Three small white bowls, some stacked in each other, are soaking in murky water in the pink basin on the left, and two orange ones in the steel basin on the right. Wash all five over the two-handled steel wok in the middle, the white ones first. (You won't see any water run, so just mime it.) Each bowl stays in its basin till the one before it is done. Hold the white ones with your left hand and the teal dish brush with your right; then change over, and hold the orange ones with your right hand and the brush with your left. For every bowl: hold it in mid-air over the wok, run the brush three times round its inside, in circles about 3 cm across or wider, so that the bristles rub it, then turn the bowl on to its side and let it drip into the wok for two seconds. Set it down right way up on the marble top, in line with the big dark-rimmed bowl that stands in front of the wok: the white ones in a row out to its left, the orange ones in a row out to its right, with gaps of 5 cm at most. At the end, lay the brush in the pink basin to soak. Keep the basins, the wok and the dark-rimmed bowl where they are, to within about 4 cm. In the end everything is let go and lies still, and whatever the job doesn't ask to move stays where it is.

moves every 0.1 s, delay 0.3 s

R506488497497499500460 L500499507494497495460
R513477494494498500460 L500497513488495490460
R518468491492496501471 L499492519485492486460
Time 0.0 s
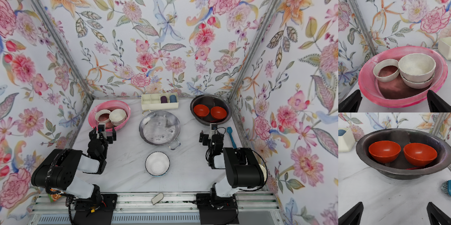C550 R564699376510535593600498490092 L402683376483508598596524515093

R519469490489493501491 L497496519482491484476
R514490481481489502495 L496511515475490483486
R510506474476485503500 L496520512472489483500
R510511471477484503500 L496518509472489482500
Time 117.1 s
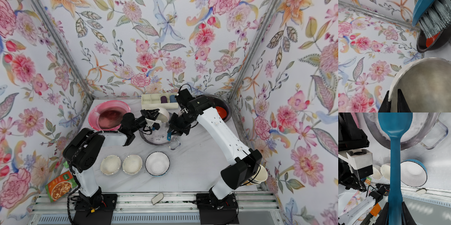C550 R500653346449586504580550465019 L485662390579494561519597485010

L499503500
hold
hold
hold
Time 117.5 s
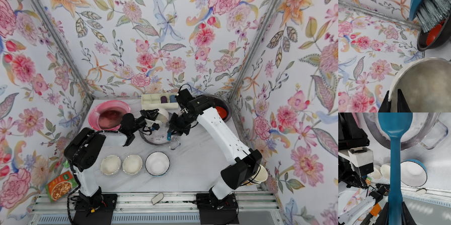C550 R500653346449586504580550465019 L484664391579494562519597486010

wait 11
R509512503503502495490 L487499494495497499491
R518524507505504491490 L474499487490495498491
R526534508507505487490 L464496482487492496491
R530537509508506485490 L460486481487491494491
R530535511510505485490 L460483482487490493491
R529533511511505485490 L462490482485491493491
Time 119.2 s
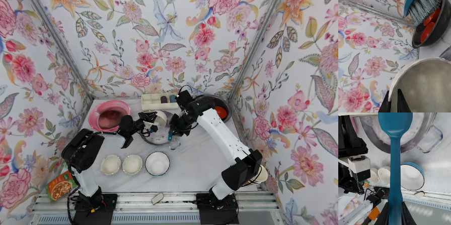C550 R502657347453588507581546464019 L480668388577499564518596479010

R529534510511505485490 L461498482482491494491
R529534509510504485490 L461502482480491494491
R528533508509504486490 L462504482480491495491
R529533509509504486490 L462505480480491495491
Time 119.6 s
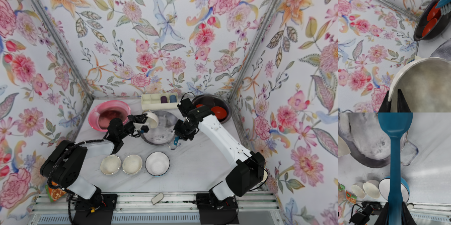C550 R511669349467593515585536461019 L467663382571502571526592471010

R530534508509504485490 L462508479479491495491
R529533508509504485490 L463511479479492495491
R529533507508504485490 L463512478478493495491
R530533507508505485490 L464514477477493495491
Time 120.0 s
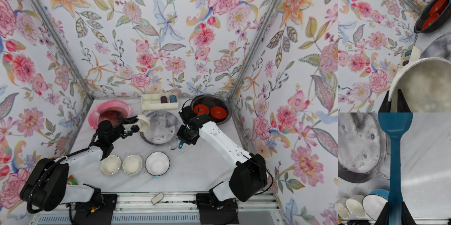C550 R519680350480596521587527459019 L454661376564509577535585461010

R530532506508505485490 L467515475477495494491
R529534505508505485490 L468516473476496494491
R528534504507505485490 L469516472476496493491
R527534503507505486490 L471514472476497493491
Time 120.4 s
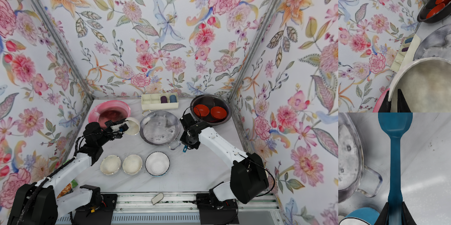C550 R525690351492596526588519456019 L441660372555517582543578455009

R520534502505505487490 L473507471478497493491
R514535500504504488490 L473502470479498492491
R509535499502504488490 L475501470480499492491
R506531497501503491490 L476504468479500492491
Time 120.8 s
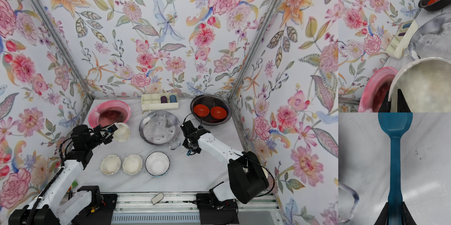C550 R533702351507595531588510453019 L425664365546531583553565446009

R506527496500502493490 L479506466478501492491
R507524495500501495490 L482507466479502491491
R507517495500501495490 L484511465478502490491
R506512494499500495490 L485515464478502489491
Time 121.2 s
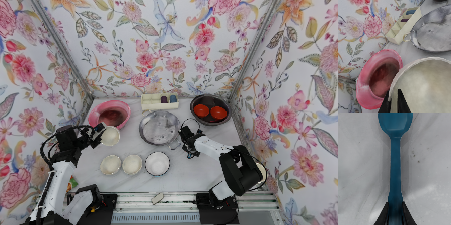C550 R535712351514594532587504450019 L411663359539543582563553443009

R506509493498500496490 L490514466480502489491
R507509492498500495490 L492516467481502489491
R507509491498500495490 L493517468481501488491
R508509491497500495490 L495516472482501488491
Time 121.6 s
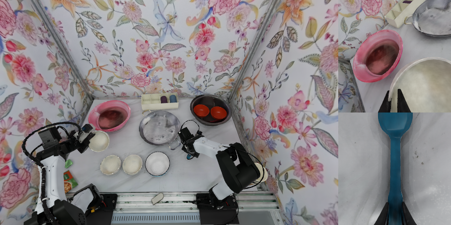C550 R535715352515593534586505450019 L398666352533556576570540441009

R507508491497500496490 L494519474483499488491
R506507492497501497490 L492523476483498489491
R505506492496501498490 L489525477482496490491
R504505492496500498490 L489528478481495490491
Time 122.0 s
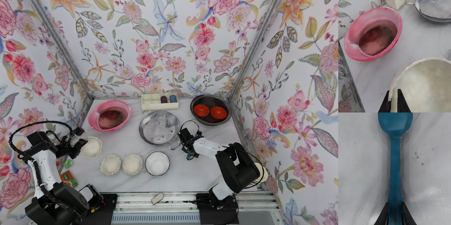C550 R535715352516592535587504450019 L389672345531567568575526440009

R503504492496500499490 L489529479482494490491
R502504493497500500490 L490530479482494490491
R501503494497500500490 L490532480482493488491
R501503494497500500490 L491535480481493488491
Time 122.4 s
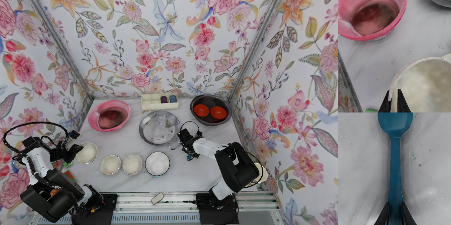C550 R536716352518592535587502450019 L380681341529575560581514443009

R501503494497500500490 L494533481482493487491
R501503494 L501532484484493487491
R501503495 L509529487486494487491
R500502495 L515526489487494487491
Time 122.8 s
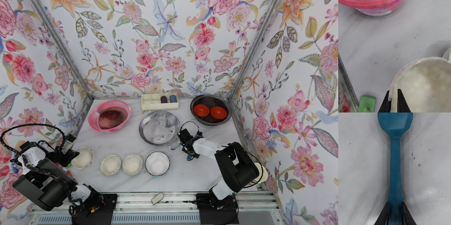C550 R536716352518592535587502450019 L371692337526582551586504450009

R499501497 L518523489488495487491
R499501498 L520517489490496487491
R499501498 L522514490491498487491
L525513490492500487491
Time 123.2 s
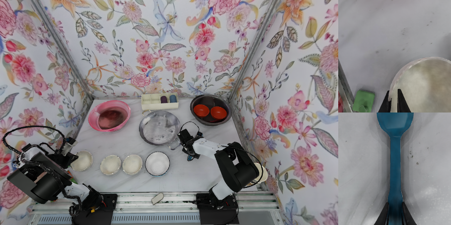C550 R536716351519592534586501450019 L367701336524586545590498456009

L527513489493501486491
L528513489493501486491
L528513489493501486491
L527512489494501486491
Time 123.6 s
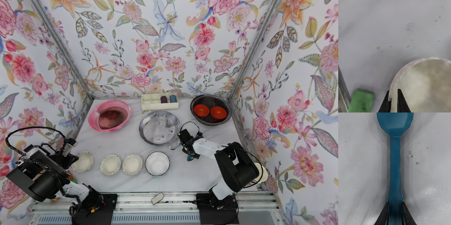C550 R536716351519592534586501449019 L366704336523587543591496459009

L528510489494502487491
L527508489494502487491
L528508489494502487491
L528507489494502487491
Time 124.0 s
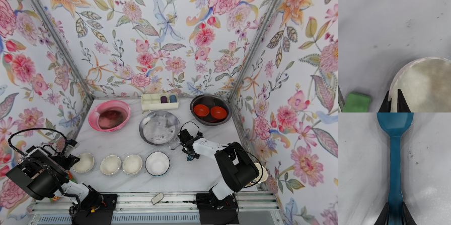C550 R536716351519592534586501449019 L366707336524587543591495459009

L528507488494502486491
L528507488494502487491
L528507488494502487491
L526507489494502488491
L525506489494502488491
L523505489494502490491
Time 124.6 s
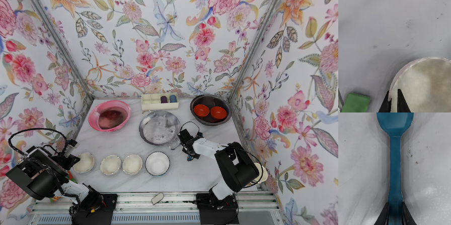C550 R536716350519592533586500449019 L367707336525587543591494460009

L518504490495502492491
L513503491496502494491
L507501494497501497491
L503501496
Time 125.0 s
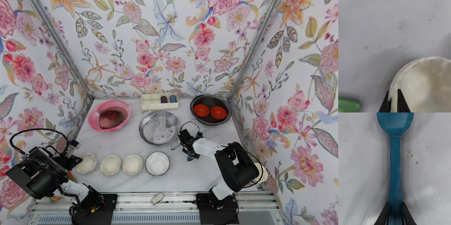C550 R536716350519592533586500449019 L371708335531586541590487459009

L501500497
L500500498
hold
hold
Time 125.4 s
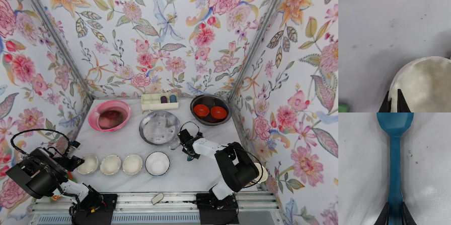C550 R536716350519592533586500449019 L373709333535585539589483458009

hold
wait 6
R500500500500500500521 L498500500499500501527
R500500500500500500521 L498500500500500500527
R500500501500500500518 L499499501500500500520
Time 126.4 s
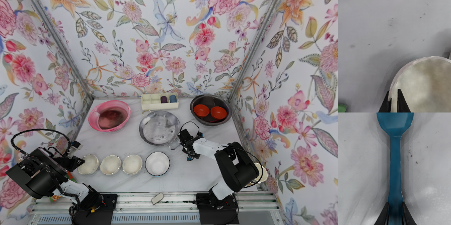C550 R536716350519592533586500449019 L374709333535585538589482458009

R497498506503500502500 L500498503
R497498507503500502500 L500497504
R496498507503500502500 L500497504
R496480506503500502500 L499478505
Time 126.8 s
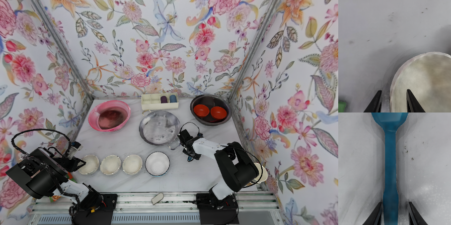C550 R537717349520593530586498449038 L373709332534587536589482458034

R496461505504500502500 L498459505
R496443507505500502500 L498442506503499500500
R496427517510500502500 L501434506503499500500
R500426531513496501485 L521447503502498497510
R507435535513492499485 L537462503501496494510
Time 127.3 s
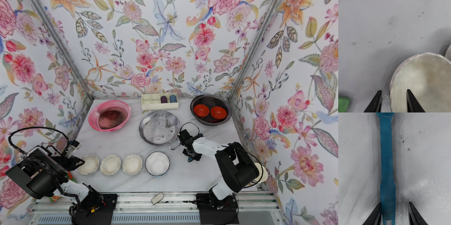C550 R537715344520595522587493450038 L372704333534587535589482459034

R514443535511489497492 L548473502501495493505
R519446541511486496500 L548477504502493494500
R520445547513483496500 L546481506503491495500
R520448550513481496500 L542483508503491495500
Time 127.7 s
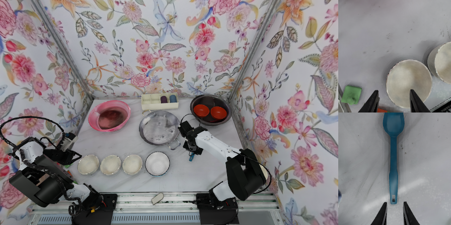C550 R537699346518596521589494454024 L377689334532587537589485458044

R522457553513480494500 L541485510504491496500
R523464556512478494500 L539486513505491497500
R524468557512478493500 L538488514505492498500
R526470560513478493500 L536489515506492500500
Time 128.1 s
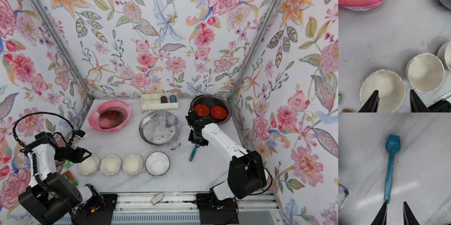C550 R543689354516596522594493467024 L392683334533586538590483460044

R527472563514478493500 L533490516507491502500
R529474565515478493500 L532491517508491502500
R530474567516478493500 L531490519509490502500
R530473568517479493500 L531490522509489502500
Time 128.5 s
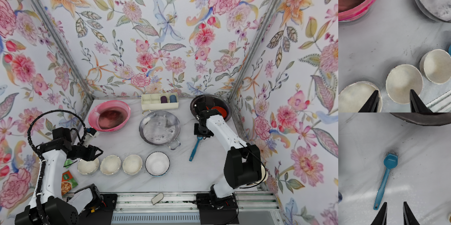C550 R549686363513597521598490486024 L408681336535585540590482459044

R530471568517479493500 L532490524510489501500
R524471558518484493500 L519490523510488501500
R525472556517484492500 L519489523511489500500
R527473556517484491500 L524488522512491499500
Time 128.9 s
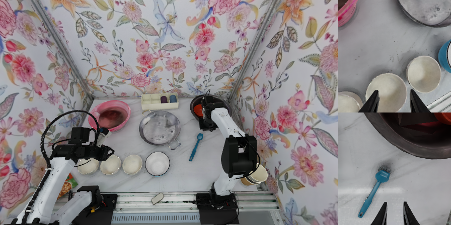C550 R557687374509597521599489505024 L423680336534584541589485457044

R532473562517483491500 L536488520512495498500
R530474554516486491500 L529489521511495498500
R531477554516486491500 L529489522511494498500
R531479555516485491500 L533488521511495498500
